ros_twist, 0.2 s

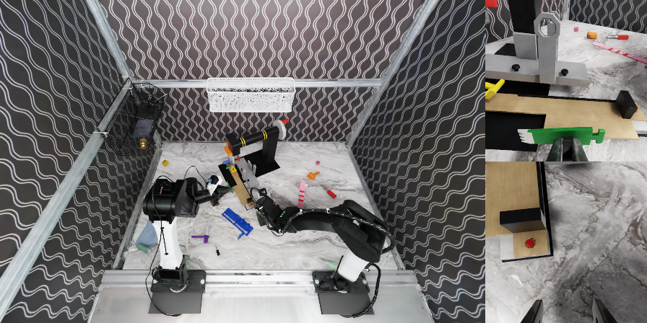R 279 -33 34, 58 18 -79, 32 -95 2, 41. L 379 143 58, 44 -87 -23, -88 -46 7, 9. Camera -125 62 900, 63 0 -78, 0 -100 0

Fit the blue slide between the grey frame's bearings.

right_twist: {linear: {x: -0.126, y: 0.055, z: 0.016}, angular: {x: 0.08, y: -0.05, z: 0.72}}
right_gripper: {position: 0.040}
left_twist: {linear: {x: -0.004, y: -0.001, z: -0.001}, angular: {x: 0.00, y: 0.02, z: 0.01}}
left_gripper: {position: 0.000}
